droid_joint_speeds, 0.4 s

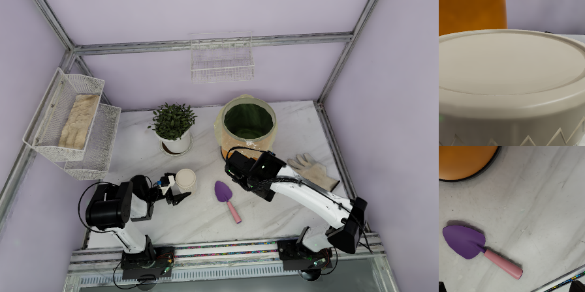R joints 52 86 85 -82 15 85, 206 -113 197, 26 -7 -96, -55 -83 -8, 95. L joints 3 103 14 68 75 23, 261 154 88, 29 -95 -9, -96 -29 -4, 77. Camera -90 11 983, 51 -1 -86, -5 -100 -2

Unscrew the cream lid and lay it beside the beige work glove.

[-0.14, 0.10, 0.15, 0.02, -0.53, 0.24, 0.00, -0.92, -1.50, -0.32, -1.01, -1.52, -0.31, 0.63]
